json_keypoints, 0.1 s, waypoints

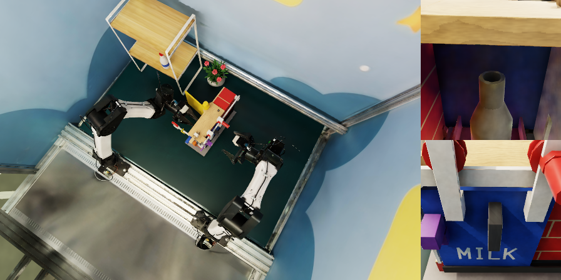R 375 -171 174, 6 94 -34, 100 -6 1, 91. L 380 31 122, -6 -100 -6, -100 5 3, 31. Camera 183 -180 1007, 18 11 -98, 53 -84 1
{"right": {"points": [367.7, -283.6, 214.8, 319.0, -167.6, 174.0, 430.1, -174.2, 174.6]}, "left": {"points": [387.0, 150.3, 129.4, 354.6, 32.1, 123.2, 405.9, 29.2, 121.6]}}

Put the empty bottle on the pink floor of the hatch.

{"right": {"points": [368.1, -283.1, 214.7, 319.1, -167.0, 174.0, 430.7, -173.7, 174.2]}, "left": {"points": [387.4, 166.5, 137.0, 355.5, 48.2, 130.2, 406.5, 45.5, 130.1]}}
